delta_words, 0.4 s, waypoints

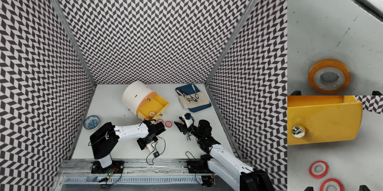R 233 755 379, -63 31 71, 76 3 65, 51. L 13 840 250, -3 100 -2, -86 -3 -51, 74. Camera 882, -1 78 63, 100 1 0

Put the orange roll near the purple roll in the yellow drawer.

R open 1 L right 5 down 33 away 1 tipaway 1 tipright 1 open 1
